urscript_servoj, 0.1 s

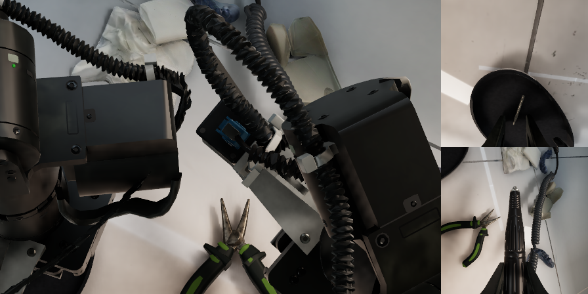R joints 56 80 48 -26 6 -25, 203 -38 106, 38 37 -85, 92 -24 31, 23. L joints -55 85 39 -45 0 116, 119 138 17, -1 2 -100, -15 99 2, 23. Camera -24 -77 753, 34 17 -93, 47 -88 1
servoj([0.9849, 1.3983, 0.8349, -0.4607, 0.1096, -0.4383]) # right
rq_move(194) # right
servoj([-0.9681, 1.4922, 0.6888, -0.7820, -0.0047, 2.0210]) # left
rq_move(194) # left

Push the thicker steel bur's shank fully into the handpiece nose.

rq_move(255) # right
servoj([-0.9687, 1.4895, 0.6815, -0.7642, -0.0062, 2.0274]) # left
rq_move(255) # left
